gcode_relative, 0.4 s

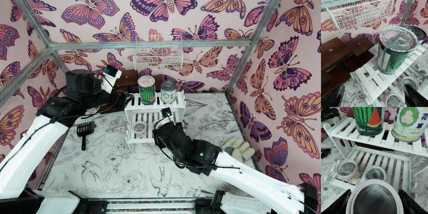R 264 -64 284, 82 29 -50, 34 -94 1, 70. L 378 105 382, 71 -53 -46, -60 -80 -1, 89. Camera -53 -51 802, 64 0 -77, -1 -100 -1

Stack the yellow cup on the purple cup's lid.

T1 G91 G1 X0.8 Y-0.2 Z0.6 A0.0 B-0.2 C-0.1 S64.5
T2 G91 G1 X3.3 Y54.8 Z-19.2 A-0.8 B-1.0 C6.1 S89.8
